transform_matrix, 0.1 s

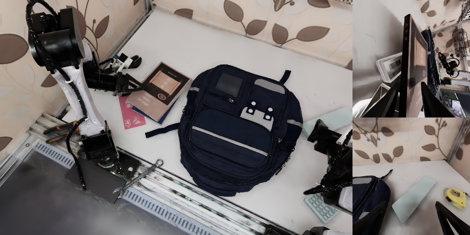R 360 -297 94, 96 5 -28, 3 -100 -8, 93. L 269 342 37, 46 -80 -39, -15 -50 85, 44. Camera -122 2 706, 44 22 -87, 43 -90 0
right matrix: 0.280 0.032 0.959 0.360 -0.070 -0.996 0.054 -0.297 0.957 -0.082 -0.277 0.094; gripper: 0.093
left matrix: 0.875 -0.149 0.460 0.269 0.334 -0.502 -0.798 0.342 0.349 0.852 -0.389 0.037; gripper: 0.044

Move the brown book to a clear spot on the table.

left matrix: 0.866 -0.165 0.472 0.272 0.334 -0.512 -0.791 0.338 0.373 0.843 -0.388 0.038
